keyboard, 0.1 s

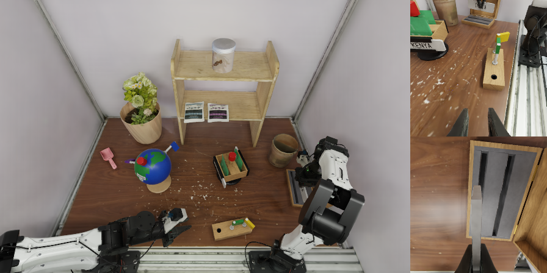R 403 783 389, -2 100 5, 100 2 -2, 6. L -68 763 226, 85 43 31, 34 1 -94, 25. Camera 883, 0 77 64, 100 0 0

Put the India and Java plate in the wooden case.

R> d5 f4 w4 x6
